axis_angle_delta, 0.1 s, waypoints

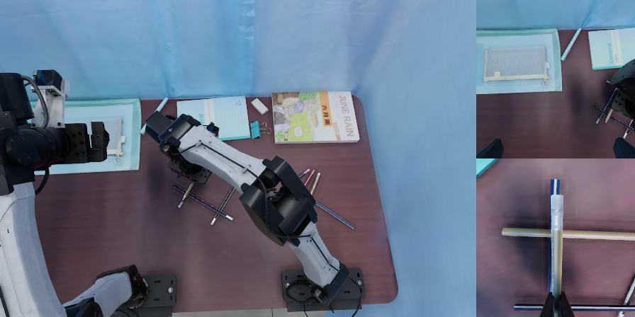R 284 79 46, -1 -2 -100, -49 -87 2, 6. L 273 267 313, 50 -1 -87, -1 -100 1, 95. Camera 15 -13 867, 35 -2 -93, -4 -100 1

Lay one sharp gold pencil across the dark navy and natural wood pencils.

right position: 0.1 0.5 -0.4; rotation: 0.19 -0.08 -0.98 3.3; gripper: 0.0
left position: 0.0 0.0 0.0
